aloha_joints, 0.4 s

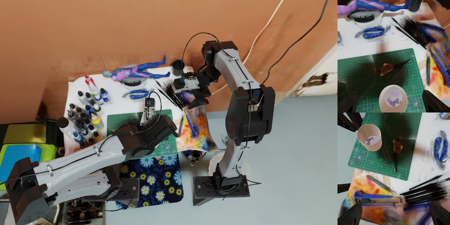R joints 6 106 91 -80 -34 -106, 313 -80 167, -14 54 -83, 94 34 6, 92. L joints -59 59 41 -43 -36 -45, 208 58 156, 71 -3 -71, -7 -100 -3, 91. Camera -118 14 847, 47 -3 -88, -3 -100 2
[-1.021, 1.032, 0.719, -0.752, -0.625, -0.778, 0.99, 0.110, 1.853, 1.594, -1.403, -0.588, -1.848, 0.99]

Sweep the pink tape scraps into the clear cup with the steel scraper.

[-1.021, 1.023, 0.721, -0.752, -0.625, -0.774, 1.00, 0.110, 1.853, 1.594, -1.403, -0.588, -1.848, 0.99]
